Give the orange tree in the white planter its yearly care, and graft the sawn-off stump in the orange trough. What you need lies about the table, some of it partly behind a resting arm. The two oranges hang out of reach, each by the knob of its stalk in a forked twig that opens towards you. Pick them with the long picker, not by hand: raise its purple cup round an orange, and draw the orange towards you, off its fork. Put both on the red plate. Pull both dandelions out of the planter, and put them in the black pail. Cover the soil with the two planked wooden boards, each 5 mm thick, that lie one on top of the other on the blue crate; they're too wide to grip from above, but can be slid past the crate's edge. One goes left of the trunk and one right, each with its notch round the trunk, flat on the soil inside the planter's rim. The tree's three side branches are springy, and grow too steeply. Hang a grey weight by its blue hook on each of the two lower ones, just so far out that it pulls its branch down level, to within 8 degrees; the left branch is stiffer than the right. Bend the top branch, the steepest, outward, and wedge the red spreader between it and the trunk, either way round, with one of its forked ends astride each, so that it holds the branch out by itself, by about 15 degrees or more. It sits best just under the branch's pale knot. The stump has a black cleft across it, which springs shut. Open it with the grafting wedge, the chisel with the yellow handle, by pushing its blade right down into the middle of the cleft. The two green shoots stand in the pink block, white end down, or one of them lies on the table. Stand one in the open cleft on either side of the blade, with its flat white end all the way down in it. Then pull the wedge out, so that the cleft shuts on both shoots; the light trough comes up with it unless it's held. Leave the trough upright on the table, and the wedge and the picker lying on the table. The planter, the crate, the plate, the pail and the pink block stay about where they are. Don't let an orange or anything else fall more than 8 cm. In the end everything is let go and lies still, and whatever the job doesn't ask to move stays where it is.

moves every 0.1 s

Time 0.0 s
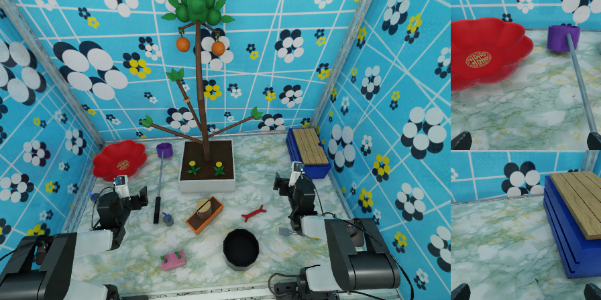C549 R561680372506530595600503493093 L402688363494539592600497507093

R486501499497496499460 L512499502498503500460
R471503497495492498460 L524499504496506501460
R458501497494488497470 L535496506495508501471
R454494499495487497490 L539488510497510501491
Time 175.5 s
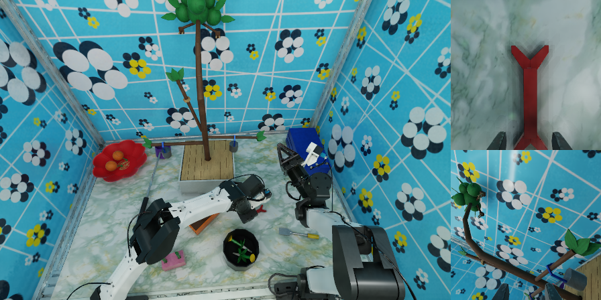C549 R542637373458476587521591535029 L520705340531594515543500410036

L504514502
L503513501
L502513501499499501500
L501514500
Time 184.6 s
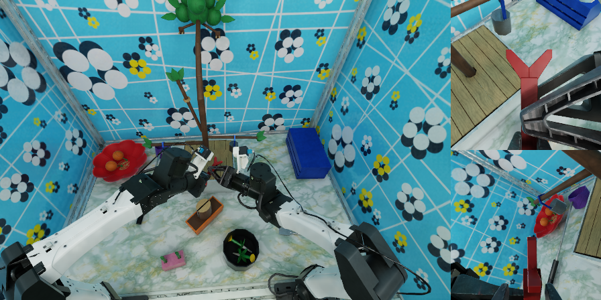C549 R483645355416510554535586537029 L481649350551564557575499434011

R498500504
R498500503
R498500503501500501470
R498500503501500501470
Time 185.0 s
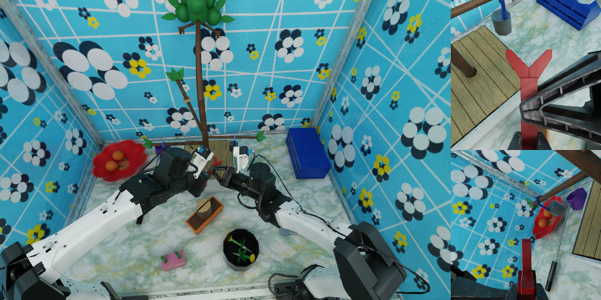C549 R483645355417511555535586537012 L481649350551564558575500434011

R498499502501499501487
R498498501501499501489
R499498501501499501489
R500498500501499501489
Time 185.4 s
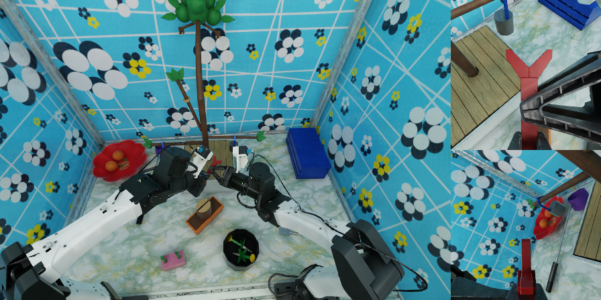C549 R482645356417510555535586537011 L481649351550564558576500434011

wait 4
R499498499
R499499498
R499499499
hold
hold
R499499498
hold
hold
hold
L500500499500500500524
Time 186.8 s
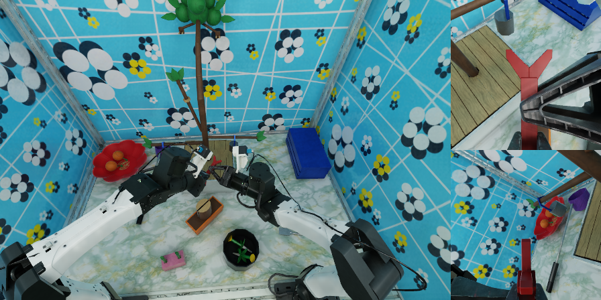C549 R482645356417509554534586538011 L481649351550564558576500434013

L500500499500500500524
L500500499500500500520
R502505502498502498490
R503507503497503498490 L498500501
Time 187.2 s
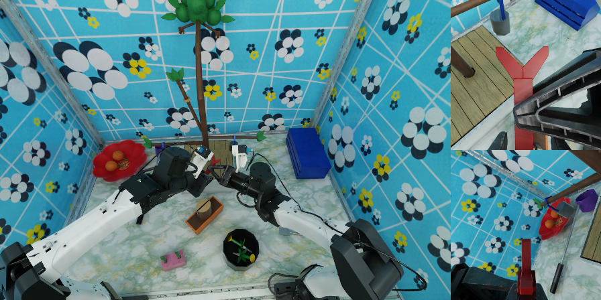C549 R481643355415506553531586541011 L481649350552564557575498433035

R503507503497503498490 L497500501
R503507503497503498490 L497500502
R502507502497502498490 L498500501
R502506501497501498490 L498500501
R501504501
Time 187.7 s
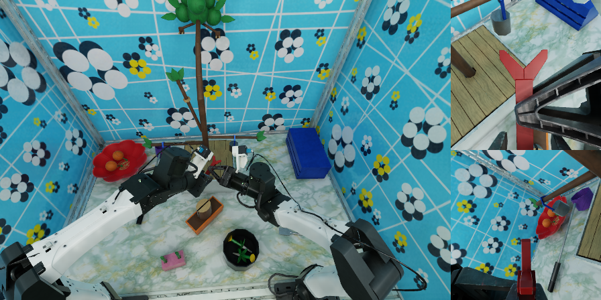C549 R482645355416509553533586538011 L481649350551564557575499434035

L491494491499499502500
L484488481498500502500
R500497500 L480476481500498500500
R500497500 L479463484504497496500
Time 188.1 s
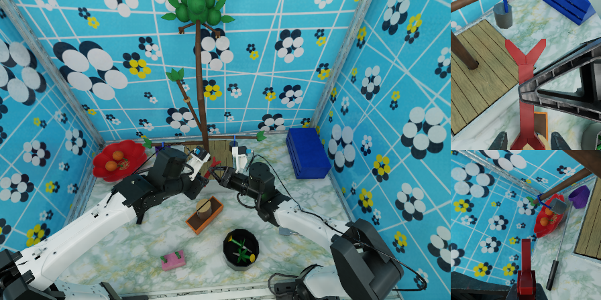C549 R482646355416510553534586537011 L478646346550565557575499434035

R500497500 L482458501507493492491
R500496500 L486458516508491490491
R500496500 L489461526509489489495
R500496500 L488460532510487487500
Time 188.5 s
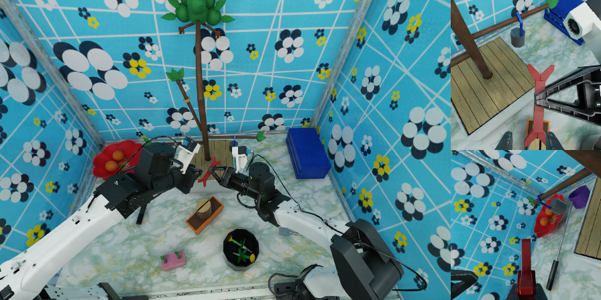C549 R482646355416510553534586537011 L474635349550557564580497440026

R500497500 L490459535512486486500
R500498500 L491462533511487487500
R500498500 L490461535512486486500
R500498500 L489459537512485486500
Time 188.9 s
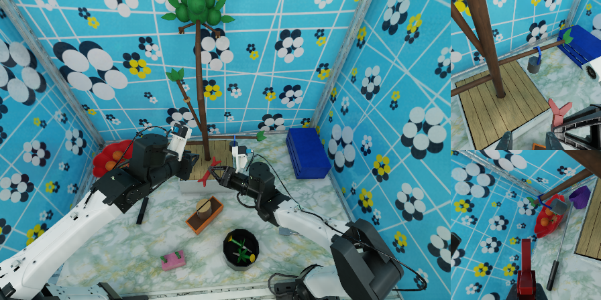C549 R482646356416510553534586537011 L472626357547546575586492450026

R500498500 L489462533511486487500
L488460534512486487500
L486459535512485486500
L487462532511487488500
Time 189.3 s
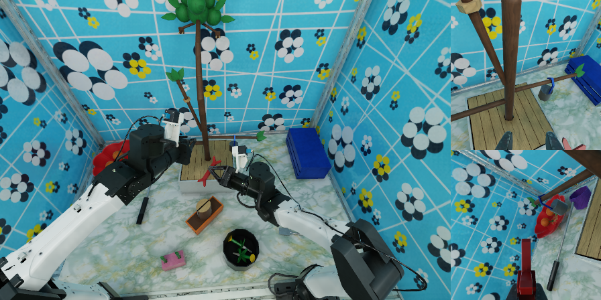C549 R482645355416510553534586538011 L469618367541535584591486461026

L486461533512486487500
L485460533512486487500
L486464530511487488500
L485462532512487488500
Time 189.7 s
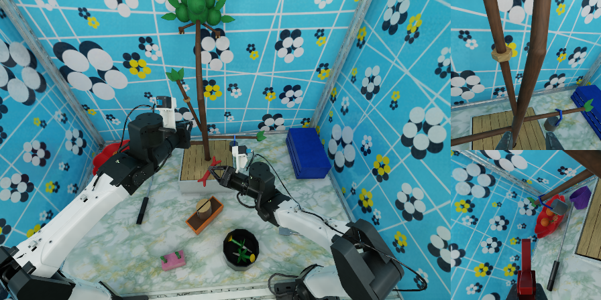C549 R482645355416510553534586538011 L467609375533524591593479471026

L485461533512486488500
L487466528510488490500
L488468529510489490500
L489469531510491491500
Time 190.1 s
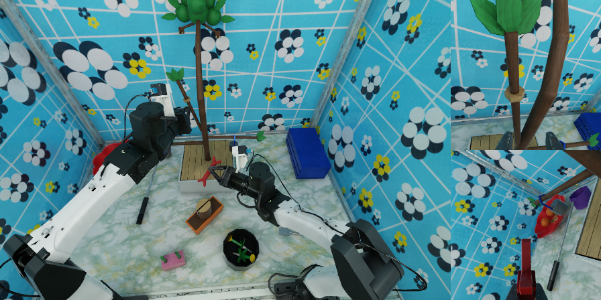C549 R482645355416510553534586537011 L465601384525514596594473479026

L491474533508493493500
L493482531506496495500
L494491527504498497500
L495494526503499499500
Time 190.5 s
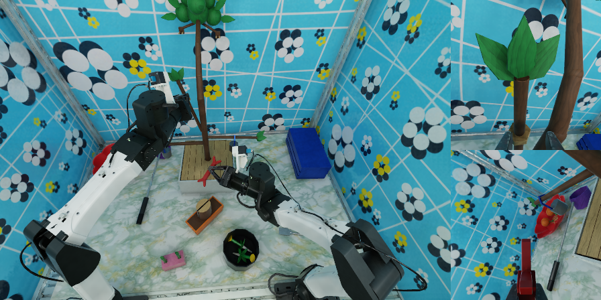C549 R482645355416510553534586537011 L464597393521509597594469483026

L496494523
L496494521
L498497515
L499498511
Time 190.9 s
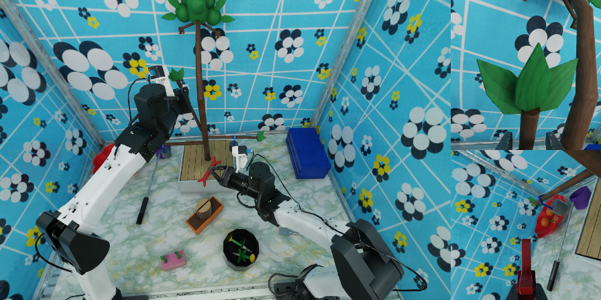C549 R482645355416510553534586537011 L463595398519507598594469484026

L493500507501502494500
L487501505501503489500
L476506504500502484500
L467508500500502481500
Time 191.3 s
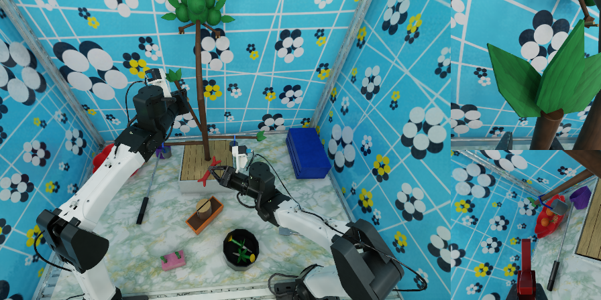C549 R482645355416510553534586537011 L460600401521509597590460484026

R499494509498507503490 L465502496501502480500
R498488518496514506490 L465498494502501481500
R496481528495521509490 L469497495503501483500
R492480533493524510490 L471499495504501483500
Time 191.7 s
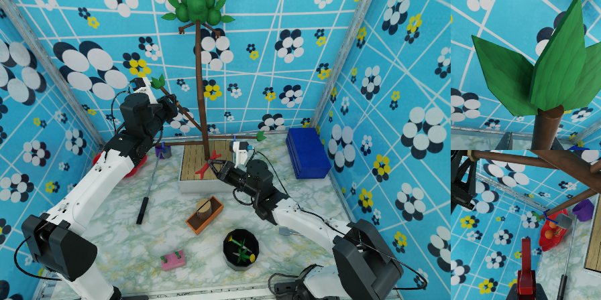C549 R481638360422504563531589533011 L451605401522509597583445486026

R489485536491526510490 L468503496503500483500
R488490536489527510490 L465508496502499482500
R488495534488526509490 L467511496501499484500
R489498534487526507490 L469513497501498487500
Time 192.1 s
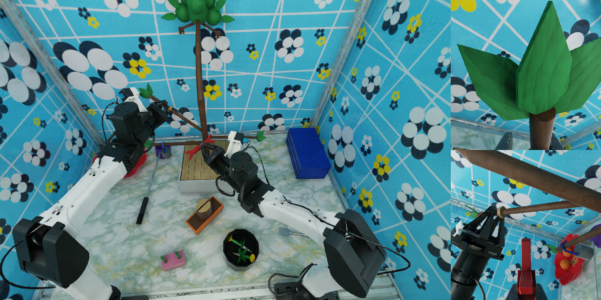C549 R475626369438497578524594523011 L443611400522509597573433489026

R489501534487525506490 L475508497501498491500
R488502533487525506490 L479505497501498494500
R487505531487524505490 L483500497502498497500
R487508530486524504490 L485498497502497498500
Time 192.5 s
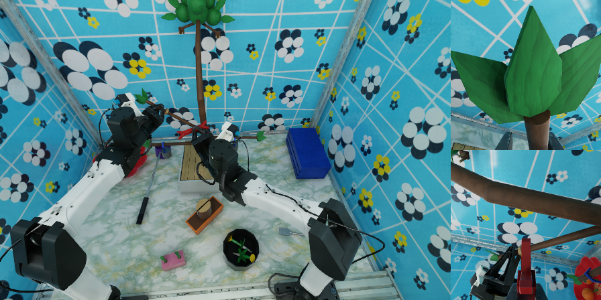C549 R470617378457495590515598513011 L440614400523508597569428490026

R485509528487522502490 L486496497502497499500
R485512525488519501490 L487496497502497500500
R487518520489515498490 L487496497502497500500
R488522516490511497490 L487496497502497500500
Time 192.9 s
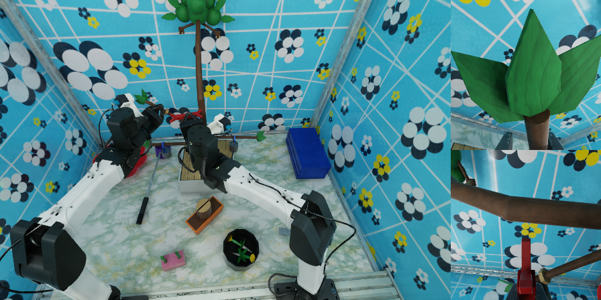C549 R466609384473496596507600507011 L439614400523508597568428490026

R489523513491508496490 L488496498502497500500
R488523511492506496490 L491496499
R488523509493504495490 L495498500
R487524508494503495490 L498501501
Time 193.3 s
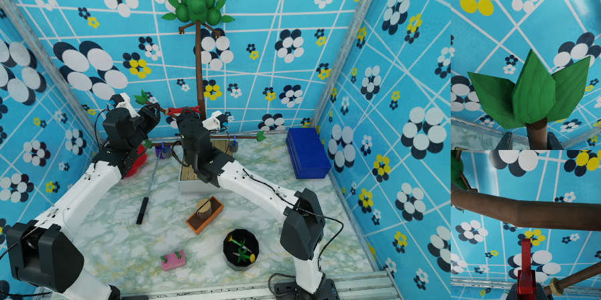C549 R465606387479496598503600505011 L437612400521506598568427490026

R488527506494502494490 L499502501
R488527506494501494490 L499502501
R487526506494501494490 L499502501
R486523506495501494490 L499502501
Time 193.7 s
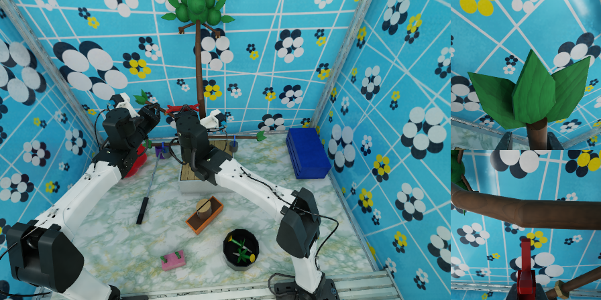C549 R464604388481496598501600504011 L437612400521506598568427490026

R486524506495501494490 L499502501
R488527505495500493490 L499502501
R489530504495500493490 L499502501
R489531504494500492490 L499502501
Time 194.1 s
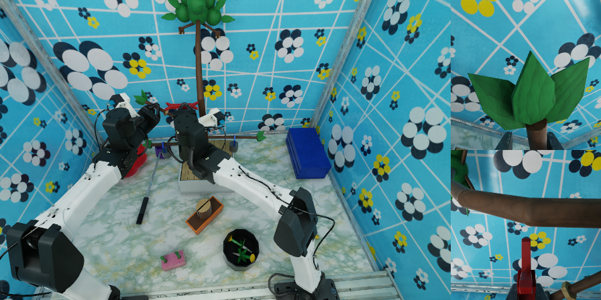C549 R464603388482495598500600505011 L437612400520506598568427490026

R489531504494500492490 L499502501
R489531504494500492490 L500502501
R490528504495499493490
R494518502497499495490 L500502500
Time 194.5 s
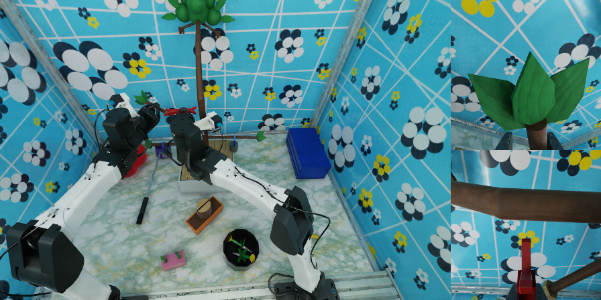C549 R461610389482501598506600500011 L436612400520506598568427490026

R498508501 L500502500
L500502500
L500502500
hold
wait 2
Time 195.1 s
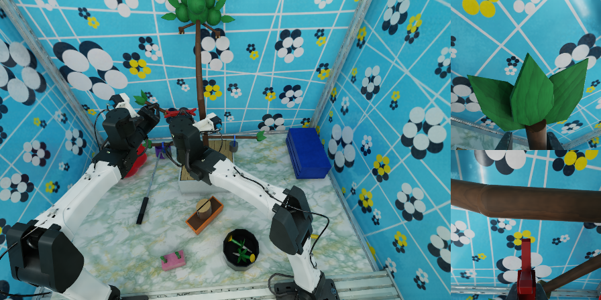C549 R461611389482502598507600499011 L436613400520506598568428490026

hold
R501497499
R501496499
R501495499
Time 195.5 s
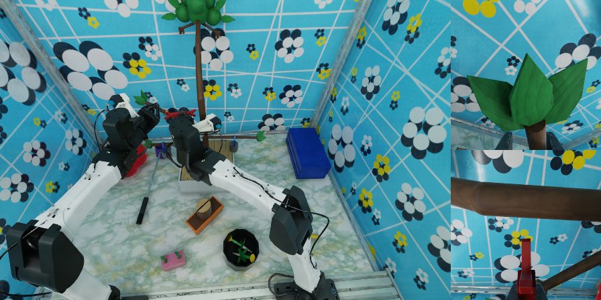C549 R461612389482503598508600499011 L436613400520506598568428491026

R502494499
R502494499
R502495499
R502494499
R502495499
R502495499
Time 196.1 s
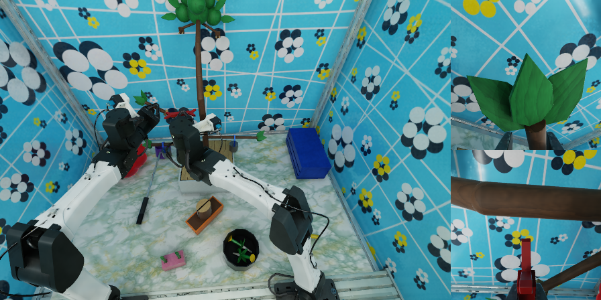C549 R461612389482502598508600499011 L436613400520506598568428491026

R502496499
R502496500
R501497499
R502497503
R502497507
R501498511
R499498514
R500499518
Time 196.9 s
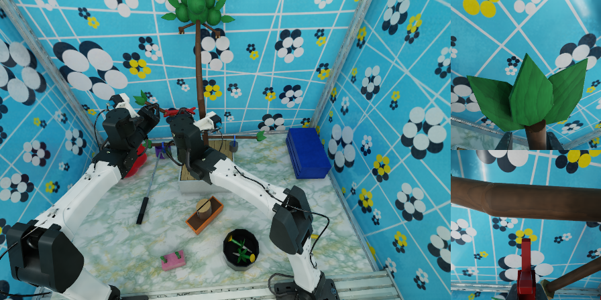C549 R461609390481500598506600501011 L436613400520506598568428491026

R498505521
R495515523498501497490
R492522524497501496490
R492525523496500496490
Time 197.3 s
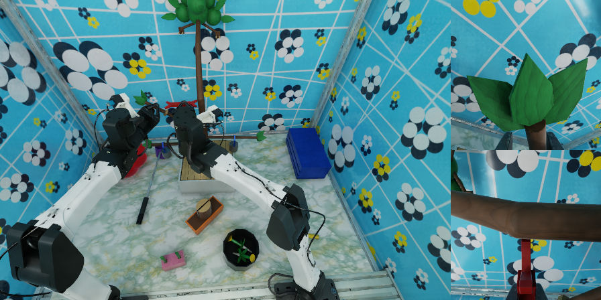C549 R462606394482497598503600504011 L436613400520506598568428491026

R495525521496500496490
R498523517497500497490
R500521513498501498490
R501523512498501497490
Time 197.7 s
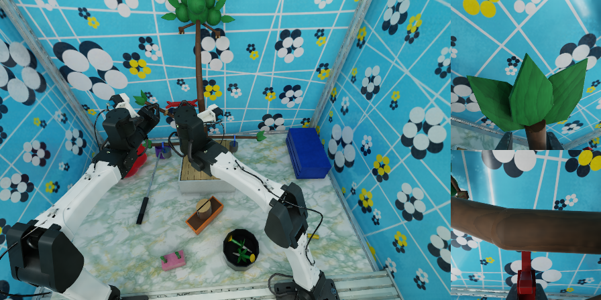C549 R462607396481497598504600503011 L436613400520506598568428491026

R503526511497502497490
R504525510497502497490
R505519509498501498490
R505513507
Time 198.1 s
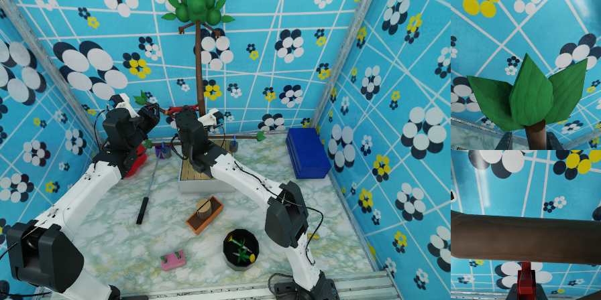C549 R463614397481501598507600501011 L436613400520506598568428491026

R505508506
R504502504 L503499500499500502500
R503499503 L504499501499500504500
R504498503 L507496501499500506500
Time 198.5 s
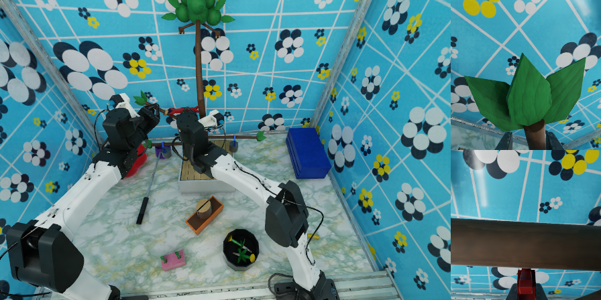C549 R463615398481501598507600500011 L436613400520507598570429491026

R504498503 L510493500499500507500
R504499503 L512489501500501507500
R503499503 L513485501501500507500
R503499502 L513485502501500506500
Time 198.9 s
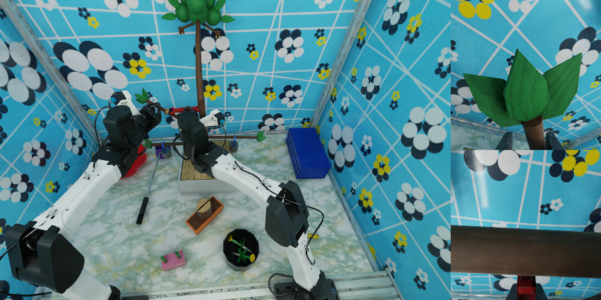C549 R464615399482501598507600500011 L438611399520508598574434490026

L511487503501500505500
L509489504501500504500
L508492505501500503500
L508491506501500503500
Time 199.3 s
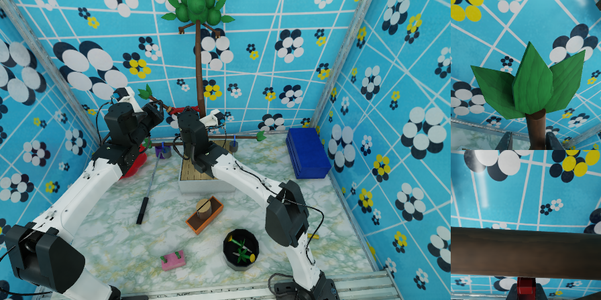C549 R464615399482501598507600501011 L440608398521508597577437489026

L508491506
L507490506
L506489505503499500500
L506489504503500500500
